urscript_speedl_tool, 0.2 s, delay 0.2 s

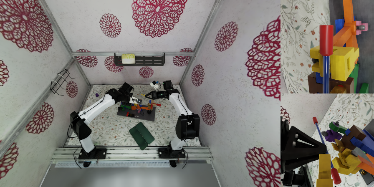R 52 614 479, -93 33 13, 35 77 53, 14. L -71 662 471, 31 84 44, -23 52 -82, 5. Camera 887, 0 77 64, 100 0 0

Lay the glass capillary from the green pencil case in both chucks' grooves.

speedl(in_tool([0.000, 0.000, 0.000, 0.00, 0.00, 0.00]), a=5) # right
rq_move(255) # right
speedl(in_tool([-0.006, 0.018, 0.026, -0.01, 0.00, -0.01]), a=5) # left
rq_move(255) # left
